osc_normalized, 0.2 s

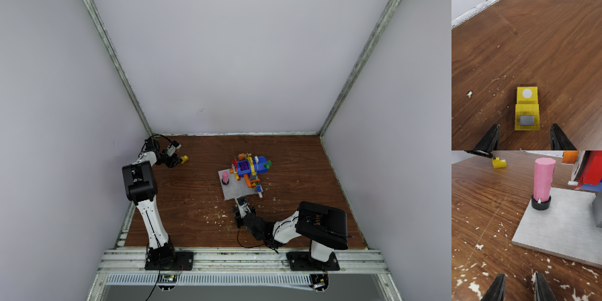R 222 14 54, 78 48 -40, 50 -86 -5, 31. L 528 353 52, 53 -51 -68, -71 -70 -3, 52. Camera -130 49 910, 64 2 -77, 0 -100 -2

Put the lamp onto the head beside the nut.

[0.000, 0.000, 0.000, 0.000, 0.000, 0.000, 0.35, 0.018, -0.016, -0.026, 0.003, 0.006, -0.006, -0.10]
